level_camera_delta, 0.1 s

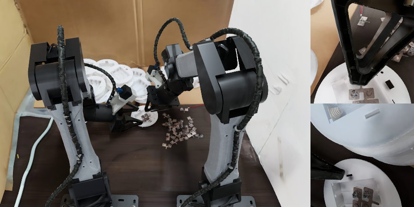R -27 677 566, -53 84 11, 81 46 37, 18. L -69 693 551, 88 42 24, 26 1 -97, 55. Camera 719, -1 75 66, 100 1 0

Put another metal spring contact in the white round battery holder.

R517450501503498504508 L499503498498499501499
